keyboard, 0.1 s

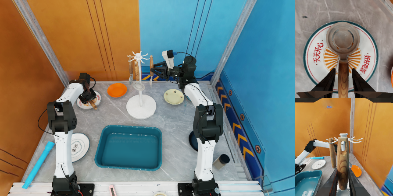R 31 515 632, -99 -6 15, 15 3 99, 23. L -401 830 671, -13 94 30, 78 -9 62, 40. Camera 868, 0 77 64, 100 0 0

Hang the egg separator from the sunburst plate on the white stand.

R> x5 L> f1 x6
